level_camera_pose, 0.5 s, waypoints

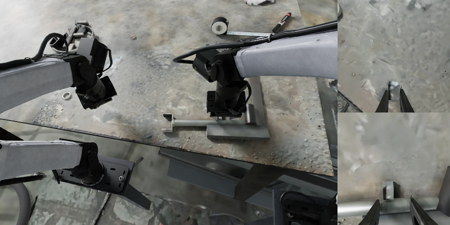R 108 545 311, 5 100 6, 99 -4 -10, 38. L -274 518 379, -20 92 34, 88 1 48, 14. Camera 574, -9 85 52, 99 11 0
R527636328505600506599496490038 L432630345480592534588501548014

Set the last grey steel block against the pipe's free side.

R537618333501598521600501492039 L446624346493591540598500518001
